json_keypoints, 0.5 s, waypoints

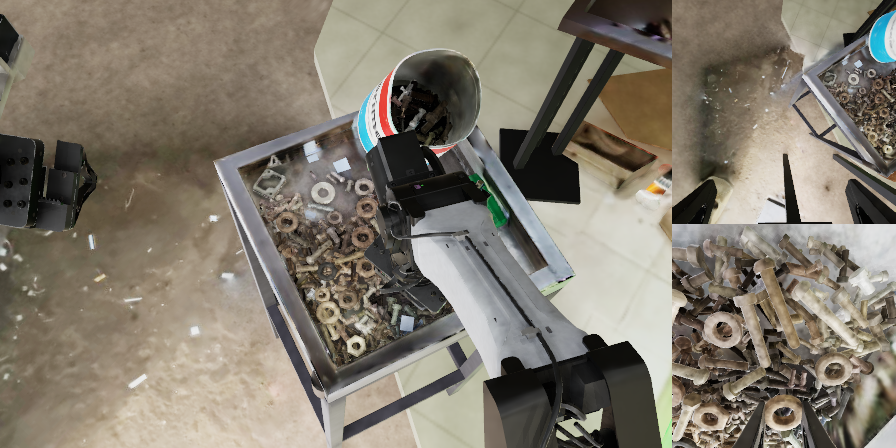R 341 -74 37, 9 -5 -99, -51 -86 -1, 27. L 280 273 302, 48 -1 -88, 1 -100 2, 95. Camera 71 -32 802, 39 8 -92, 20 -98 0
{"right": {"points": [330.4, -68.6, 156.2, 353.3, -54.3, 37.0, 329.6, -94.5, 36.8]}, "left": {"points": [223.1, 273.9, 407.1, 280.8, 215.4, 302.5, 279.8, 330.0, 300.7]}}

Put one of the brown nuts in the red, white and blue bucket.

{"right": {"points": [371.2, -91.3, 295.6, 415.6, -71.2, 185.5, 410.7, -90.2, 181.9]}}
